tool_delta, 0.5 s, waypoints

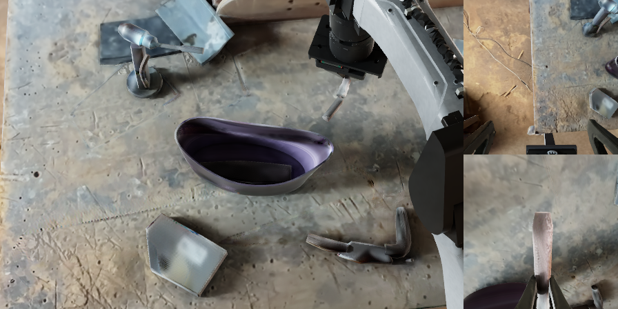R 153 747 456, 13 99 10, 92 -8 -38, 14. L -348 561 250, -3 89 45, 100 0 8, 93. Camera 859, -2 92 40, 100 2 0

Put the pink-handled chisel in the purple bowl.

R433455460505514403486 L500500500
